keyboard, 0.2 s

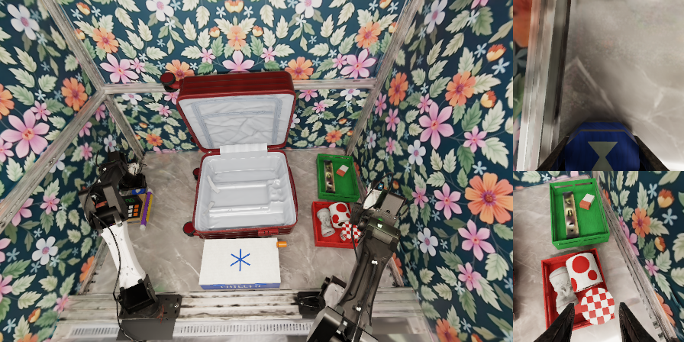R 352 676 377, 23 71 66, 95 -1 -32, 44. L -592 882 639, -6 94 33, 99 1 16, 56. Camera 897, -1 77 64, 100 2 0

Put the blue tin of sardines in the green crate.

L> a1 r9 s1 j1 x41
